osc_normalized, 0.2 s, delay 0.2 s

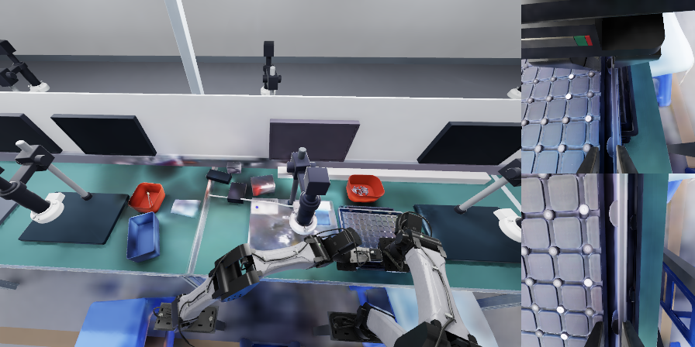R 197 -392 118, 13 -17 -98, -99 4 -14, 15. L 198 -300 120, 10 -78 -62, -98 4 -21, 15. Camera -44 27 890, 62 4 -78, 5 -100 -1

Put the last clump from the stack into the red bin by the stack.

[0.003, -0.022, -0.062, -0.001, 0.007, -0.009, 1.00, 0.014, -0.026, -0.062, -0.002, 0.000, -0.011, 1.00]
